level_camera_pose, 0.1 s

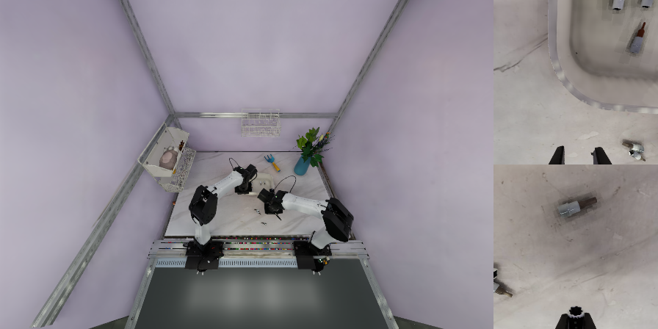R 161 859 328, 4 98 19, 100 -4 0, 10. L -20 814 430, -1 99 12, 100 1 6, 22. Camera 919, 0 77 63, 100 0 0
R540715332504598519600496500010 L495704358499599512600501506022

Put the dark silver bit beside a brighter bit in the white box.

R543707341501598519600498504000 L490703352498599515599500515024
